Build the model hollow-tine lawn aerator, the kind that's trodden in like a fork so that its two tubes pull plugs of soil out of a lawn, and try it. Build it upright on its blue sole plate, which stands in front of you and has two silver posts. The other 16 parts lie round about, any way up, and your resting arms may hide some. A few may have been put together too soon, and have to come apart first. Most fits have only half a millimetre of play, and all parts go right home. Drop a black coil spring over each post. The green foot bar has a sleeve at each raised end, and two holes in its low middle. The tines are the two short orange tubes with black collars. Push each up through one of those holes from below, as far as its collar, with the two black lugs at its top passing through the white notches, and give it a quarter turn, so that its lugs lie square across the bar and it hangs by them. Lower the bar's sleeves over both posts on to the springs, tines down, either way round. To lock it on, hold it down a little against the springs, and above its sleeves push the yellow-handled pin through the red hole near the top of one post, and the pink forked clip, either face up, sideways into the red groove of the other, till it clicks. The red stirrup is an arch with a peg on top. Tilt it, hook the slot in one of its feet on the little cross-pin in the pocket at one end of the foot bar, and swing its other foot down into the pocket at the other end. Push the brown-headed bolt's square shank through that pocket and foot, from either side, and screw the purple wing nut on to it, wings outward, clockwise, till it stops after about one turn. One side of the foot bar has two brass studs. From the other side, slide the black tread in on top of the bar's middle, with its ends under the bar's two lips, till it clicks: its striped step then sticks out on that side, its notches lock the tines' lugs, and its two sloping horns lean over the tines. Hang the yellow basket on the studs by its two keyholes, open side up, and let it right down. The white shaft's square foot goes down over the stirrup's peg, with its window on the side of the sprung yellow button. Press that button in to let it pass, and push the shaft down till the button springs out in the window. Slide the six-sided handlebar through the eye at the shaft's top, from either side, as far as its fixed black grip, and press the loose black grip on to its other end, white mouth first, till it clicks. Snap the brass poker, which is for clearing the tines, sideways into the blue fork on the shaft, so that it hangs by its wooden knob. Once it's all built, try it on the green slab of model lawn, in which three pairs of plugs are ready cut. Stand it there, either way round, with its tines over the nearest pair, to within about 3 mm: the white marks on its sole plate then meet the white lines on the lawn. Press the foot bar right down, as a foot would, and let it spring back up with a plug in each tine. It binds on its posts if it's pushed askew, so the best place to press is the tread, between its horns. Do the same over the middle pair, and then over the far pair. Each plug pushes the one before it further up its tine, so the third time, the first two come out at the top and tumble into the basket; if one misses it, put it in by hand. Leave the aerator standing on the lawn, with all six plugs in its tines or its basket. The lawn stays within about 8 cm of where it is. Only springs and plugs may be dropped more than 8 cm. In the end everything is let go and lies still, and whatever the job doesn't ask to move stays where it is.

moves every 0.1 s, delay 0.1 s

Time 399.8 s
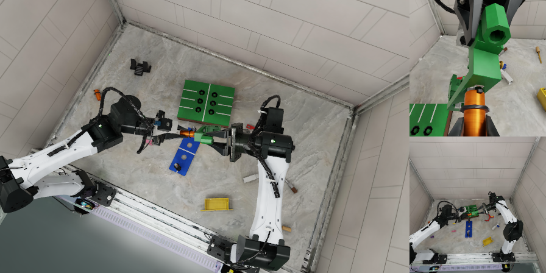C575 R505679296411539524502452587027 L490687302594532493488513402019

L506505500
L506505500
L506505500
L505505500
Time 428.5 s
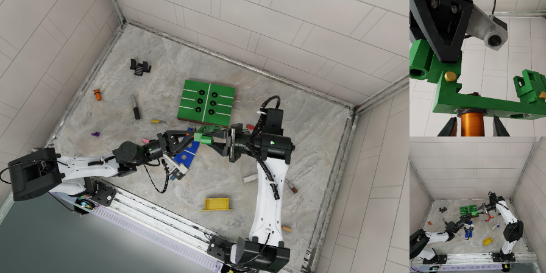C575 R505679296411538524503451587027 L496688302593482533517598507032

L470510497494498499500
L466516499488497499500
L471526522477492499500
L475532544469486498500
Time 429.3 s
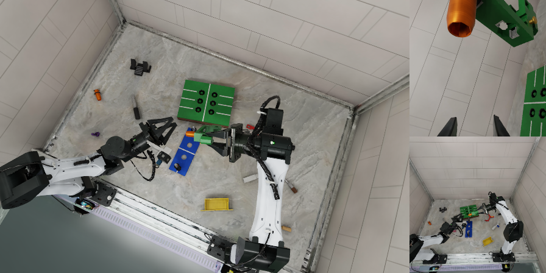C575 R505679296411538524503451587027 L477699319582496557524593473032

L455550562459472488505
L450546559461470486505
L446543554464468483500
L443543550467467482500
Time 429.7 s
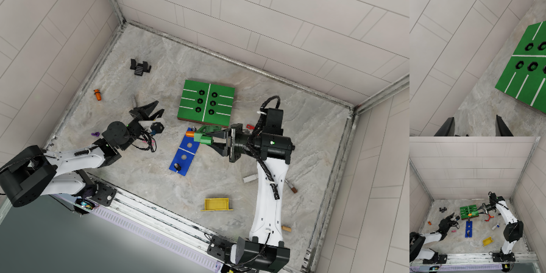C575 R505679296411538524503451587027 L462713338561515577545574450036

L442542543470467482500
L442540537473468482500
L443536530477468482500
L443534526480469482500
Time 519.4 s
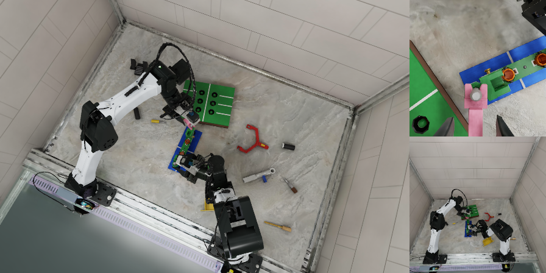C575 R476736288412528538461500408047 L488728326537584461427500431037

R499503498 L497506502
R499503498 L498505501
R500503498 L499505500
R500503499 L499504499
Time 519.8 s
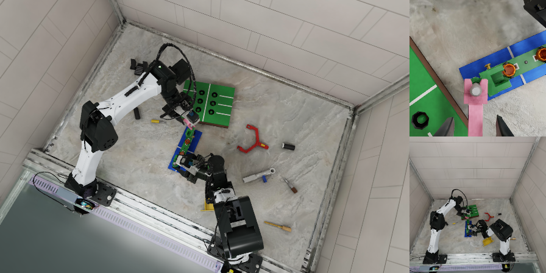C575 R476736288412528538461500408047 L487728326535586462427500431037

R500503499 L500503500
R500503498
R500503498 L502500501
R500503498 L502500501
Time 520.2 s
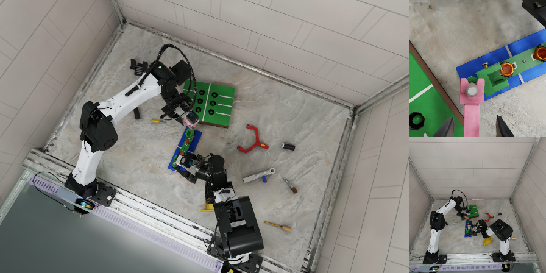C575 R476736288412528538461500408047 L486729326534586462427499431037

R499503498
R500503498
R500503498
R500503498
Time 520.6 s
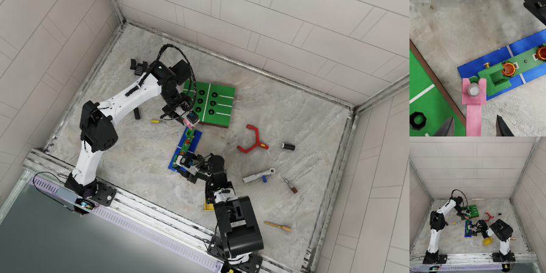C575 R476736288412528538461500408047 L486729326535586462427499431037

R499503498 L497492504501498498500
R499503498 L494483508503497497500
R500503498 L490478516505492496500
R500503499 L488471523507488494500
R500503499 L484474523508484495500
R500503498 L483479523508482496500
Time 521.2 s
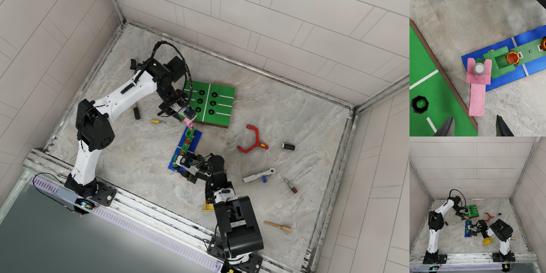C575 R476736288412528538461500408047 L483729331538586466433501426037

R500503498 L481487524507479496500
R500503498 L480493529507476494500
R499503498 L469502529506473492500
R499503498 L459507529505472490500
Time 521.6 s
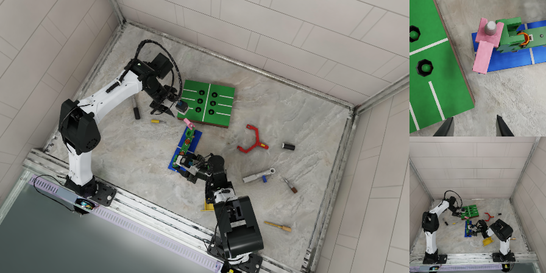C575 R476736288412528538461500408047 L474730336545586476449502414037

R500503498 L451513521503473489500
R500503499 L450517515502475488500
R500503499 L459515505502479488500
R500503498 L468511500502483488500
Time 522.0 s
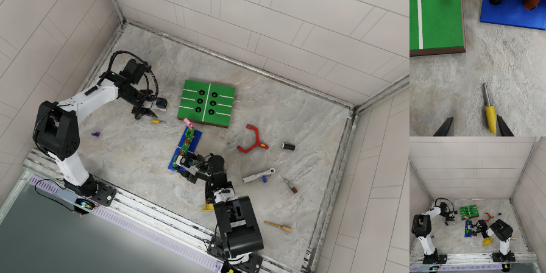C575 R476736288412528538461500408047 L453741338552584487477499403037

R500503498 L479503498503488490500
R500503498 L484499496502491492500
R499503498 L494492500503494493500
R499503498 L501488502504497494500
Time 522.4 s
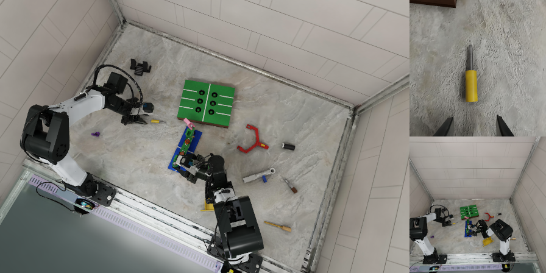C575 R476736288412528538461500408047 L443749334557582491491495401037

R499503498 L506485505505499495500
R500503499 L507485505505500495500
R500503499 L506486503504500496500
R500503499 L505486502503500496500
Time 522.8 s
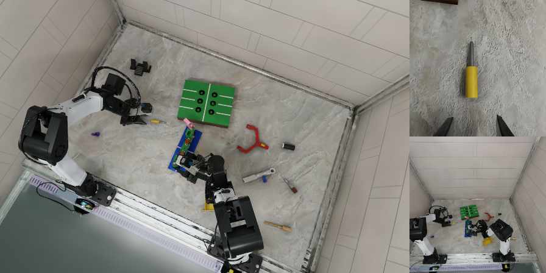C575 R476736288412528538461500408047 L442748334558581492492496400037

R500503498 L504488502502500497500
R500503498 L503493501
R500503498 L502498500
R500503498
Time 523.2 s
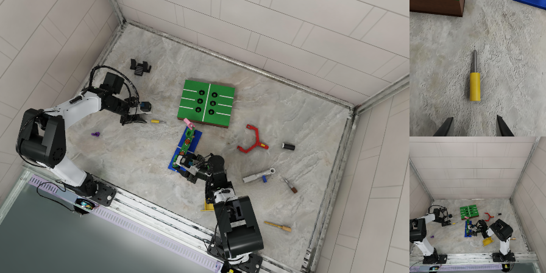C575 R476736288412528538461500408047 L443745335560580494492499400037

R500503498
R500503498
R500503498
R500503498 L507504504502499499500
R499503498 L513508509504497498500
R499503498 L516515505503498499500
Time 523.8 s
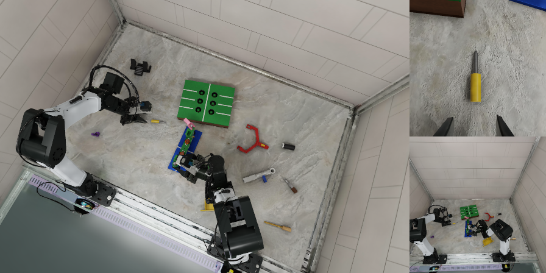C575 R476736288412528538461500408047 L444745336561579496493500400037

R500503498 L516522498
R500503499 L512524496
R500503499 L508525497498499502500
R500503498 L505523497497499502500
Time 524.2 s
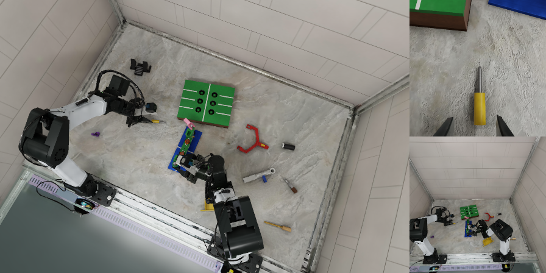C575 R476736288412528538461500408047 L449748336563578498493502400037

R500503498 L503522496497500503500
R500503498 L501520495497500503500
R499503498 L499517495498500503500
R499503498 L498514496498500503500
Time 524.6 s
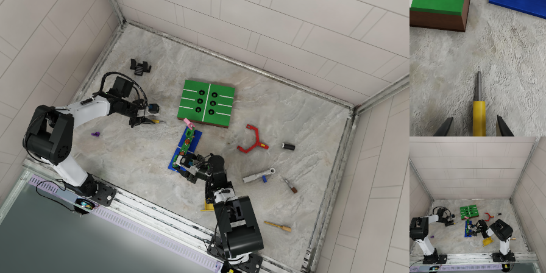C575 R476736288412528538461500408047 L451750335563578497493501400037

R500503498 L498514496498500503500
R500503499 L498513497498500503500
R500503499 L498513497498500503500
R500503498 L497512497499500503500
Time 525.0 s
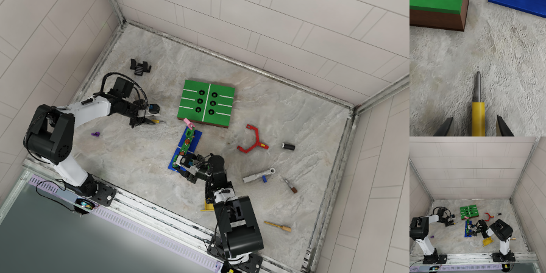C575 R476736288412528538461500408047 L451751335563578496493500400037

R500503498 L497508498
R500503498 L498504499
R499503498
R500503498
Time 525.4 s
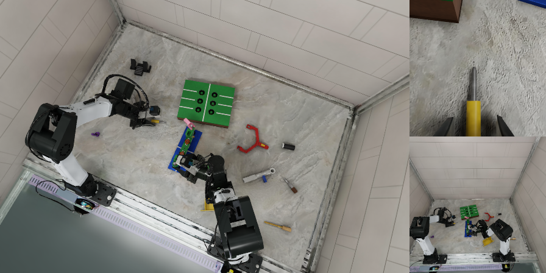C575 R476736288412528538461500408047 L450754334561579495493499400037

R500503498
R500503499
R500503498 L500500500500500500462
R499503498 L500500500500500500462
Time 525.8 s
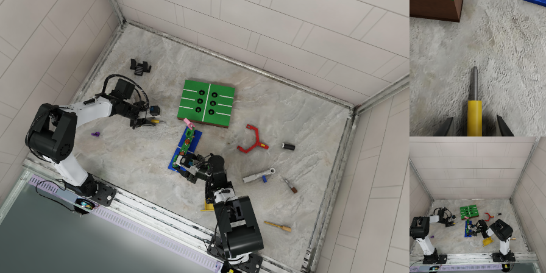C575 R476736288412528538461500408047 L450754335561579496493500400027

R499503498 L500500500499500500483
R500503498 L500500499499500500489
R500503499 L500500499499500500489
R500503499 L500500499499500500489
R500503498
R500503498
R500503498
R499503498
R499503498
R500503498
R500503499
R500503499
R500503498
R500503499
R500503498
R499503498
R499503498
R500503498 L497491495497500501490
R500503499 L495482489495500502490
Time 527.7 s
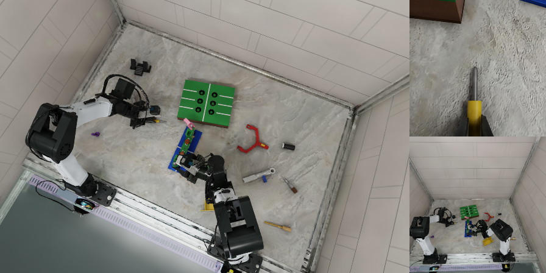C575 R476736288412528538461500408047 L451754335561579496493500400012

R500503499 L500469489497501500490
R500503498 L506457493502502497490
R500503498 L515452478504506493490
R500503498 L520453460503510491490
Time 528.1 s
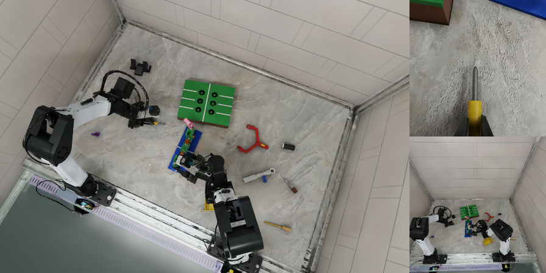C575 R476736288412528538461500408047 L451747331560580492492496400012

R499503498 L519460438501514491490
R499503498 L515467425499516492490
R499503498 L509473429498515492490
R500503499 L506476438499513492490
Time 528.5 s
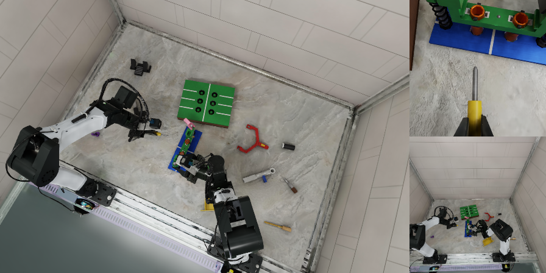C575 R476736288412528538461500408047 L456738313562576484477498403012

R500503499 L502481450499510493490
R500503499 L501484456499508493490
R500503498 L506487467500505494490
R500503498 L510489476500503495490
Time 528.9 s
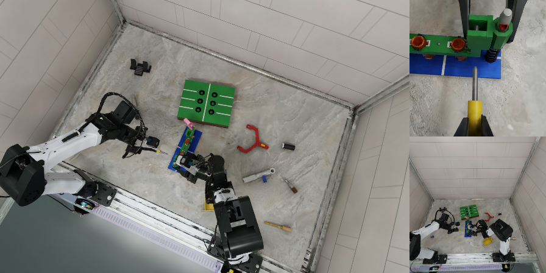C575 R476736288412528538461500408047 L457733297563573475466498406012

R500503498 L513491483501502495490
R500503498 L514493488502502495490
R500503498 L510493494502501496490
R500503498 L506493499503500496490
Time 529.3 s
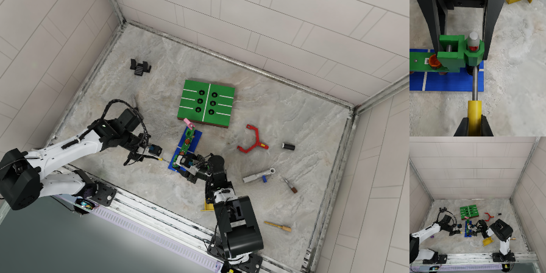C575 R476736288412528538461500408047 L460733291562572471462496408012

R500503498 L504493503503499496490
R499503498 L503493503504500496490
R499503498 L503493503504500496490
R500503498 L503494503504500496490
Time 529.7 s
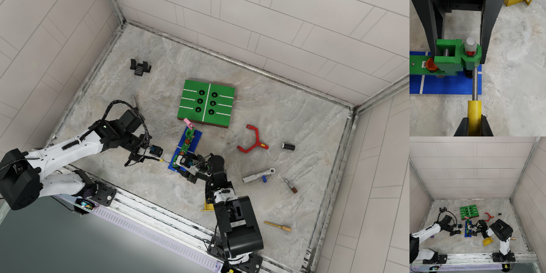C575 R476736288412528538461500408047 L461733290563572471462495408012

R500503499 L503494503504500496490
R500503498 L502496502503500497490
R500503498
R500503498
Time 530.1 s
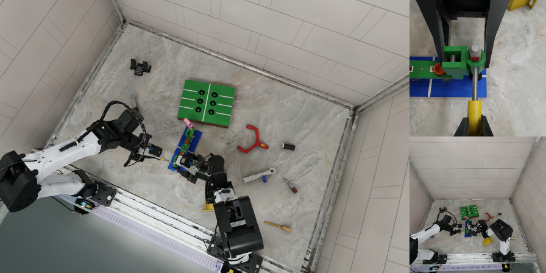C575 R476736288412528538461500408047 L462731291565571473462500407012

R500503498
R499503498
R499503498
R500503498 L500500499500498499490
R500503499 L500500498500496499490
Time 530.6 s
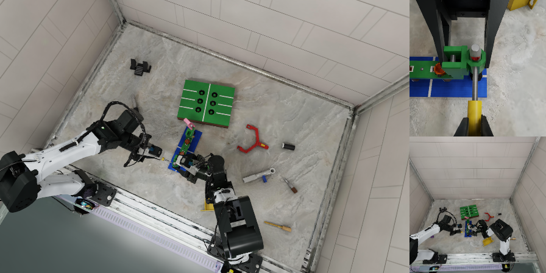C575 R476736288412528538461500408047 L462731291565571473462500407012

R500503498 L502499498
R499503498 L506498500500499500490
R500503498 L507499502
R500503498 L506500502
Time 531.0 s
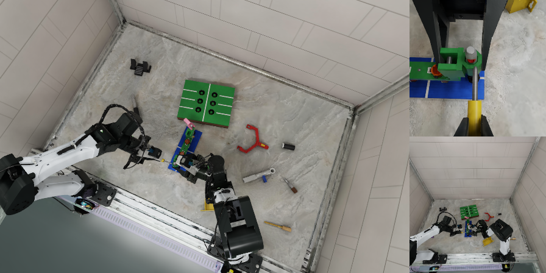C575 R476736288412528538461500408047 L462731289566570474464500407012

R500503498 L507500503501501500490
R500503498 L508500504
R500503498 L507500504
R500503498 L506499505
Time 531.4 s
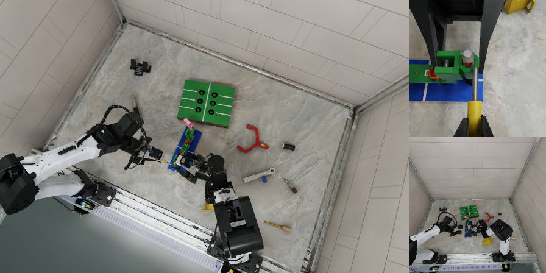C575 R476736288412528538461500408047 L462731289566570473463500407012

R499503498 L505498506
R500503498 L505498506
R500503498 L505498506
R500503498 L504498505
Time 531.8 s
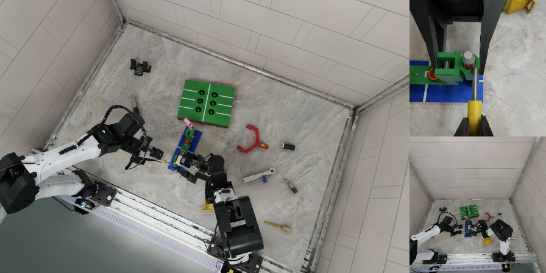C575 R476736288412528538461500408047 L463731289566570473463500407012

R500503498 L502498503
R500503498 L502498503
R500503498 L502498503
R499503498 L502498503
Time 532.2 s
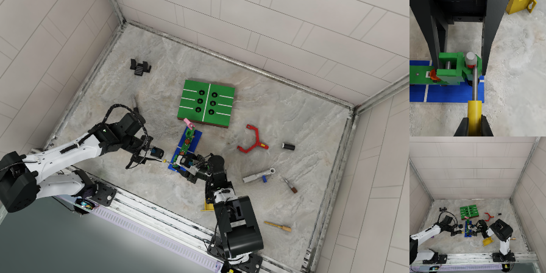C575 R476736288412528538461500408047 L463731289566570473463499407012

R499503498 L502498503
R500503498 L502498503
R500503498 L502498503
R500503498 L502498502
R499503498 L502498502
R500503498 L502498502
R500503499 L500498504
R500503499 L498497506501498499490
R499503498 L500497504
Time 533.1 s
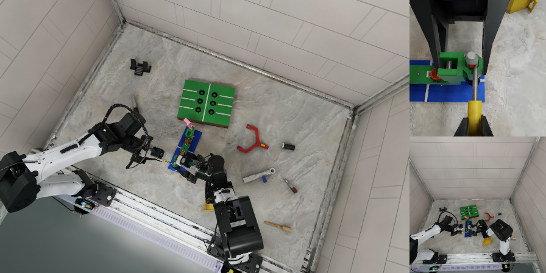C575 R476736288412528538461500408047 L463731289565571473463499407012

R500503498 L502497502500500499490
R500503498 L502498500
R500503498 L501500497
R499503498 L501500497
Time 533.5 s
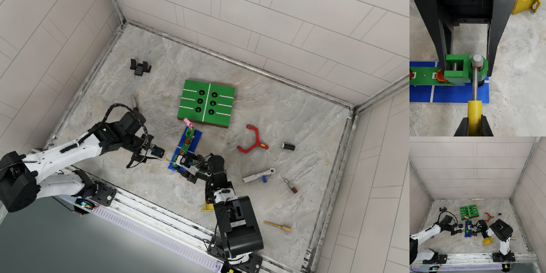C575 R476736288412528538461500408047 L464731291566571475463502407012

R500503498 L501500497
R500503498 L500500498
R500503498
R499503498
R500503498
R500503498
R500503498
R500503498
R500503498
R500503498
R499503498
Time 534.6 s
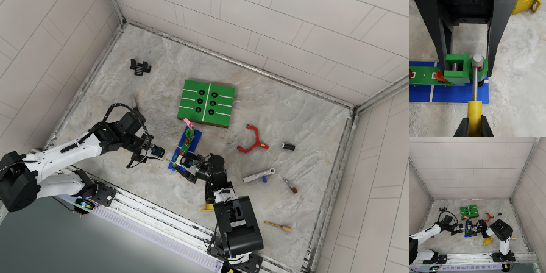C575 R476736288412528538461500408047 L464731290566571474463501407012

R499503498
R500503498 L497500500
R500503499 L494501501500499500490
R500503498 L496501499
R499503498 L498501497500501500490
R500503498 L499501497
R500503498 L501501497500502500490
R500503499 L501501497
R500503498 L500500498
R500503498
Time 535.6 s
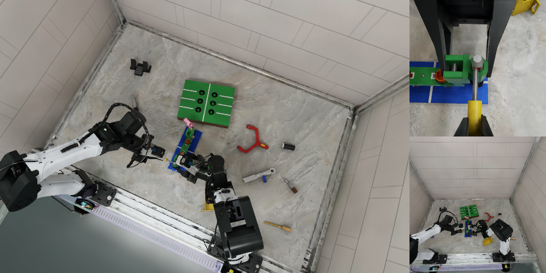C575 R476736288412528538461500408047 L464731290566570474463500407012

R499503498
R499503498
R500503498
R500503499
R500503499
R500503498
R500503498
R499503498
R499503498
R500503498
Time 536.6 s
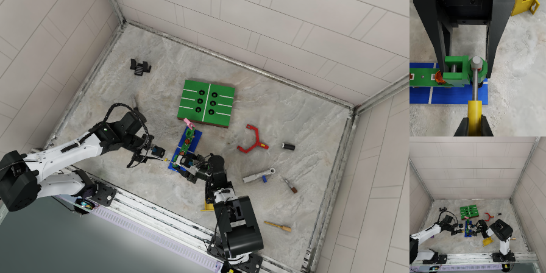C575 R476736288412528538461500408047 L464731290566570474463500407012

R500503499
R500503498 L500501498
R499503498 L501501498
R500503498 L502501498499501501490
R500503498 L502501498
R500503499 L504501499
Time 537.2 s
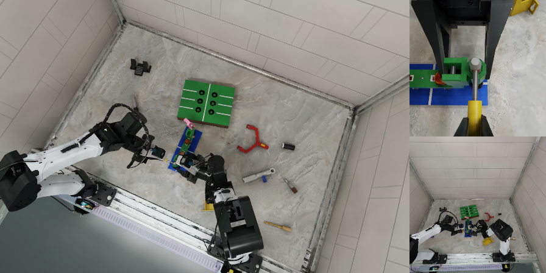C575 R476736288412528538461500408047 L465731290566571473462501408012

R500503498 L506501499499499500490
R500503498 L508501498
R500503498 L508501498
R499503498 L508501498
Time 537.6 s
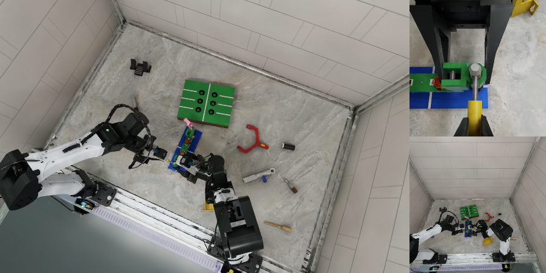C575 R476736288412528538461500408047 L466731289565571473461501408012

R499503498 L508501498499497500490
R500503498 L508501497
R500503499 L507501496499499500490
R500503499 L505501498
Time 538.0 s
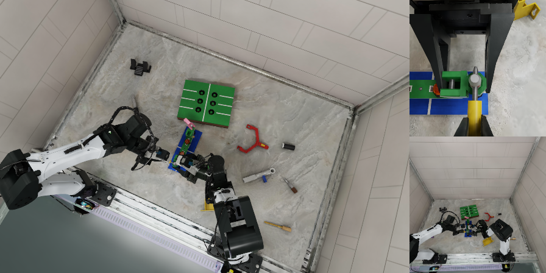C575 R476736288412528538461500408047 L468731288566571474462502408012

R499503498 L503501499
R499503498 L502501499
R500503498 L502501499
R500503499 L501501499
R500503499
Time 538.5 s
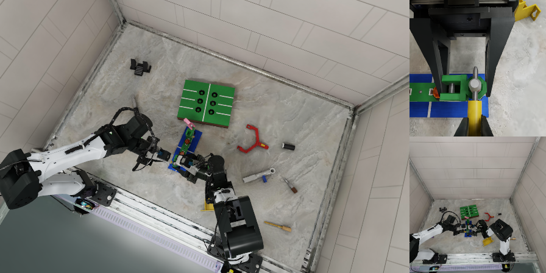C575 R476736288412528538461500408047 L469731288566571474462502408012

R500503498
R500503498
R500503498
R499503498
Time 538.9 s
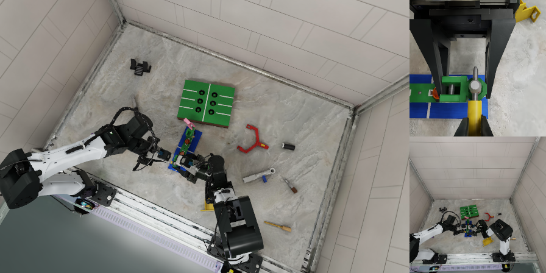C575 R476736288412528538461500408047 L469731288566570474462501407012

R499503498
R499503498
R500503499
R500503499498500500518 L500501500500500500527
R500503498498500500518 L500501500500500500527
R500503498499500500517 L499501500500500500521
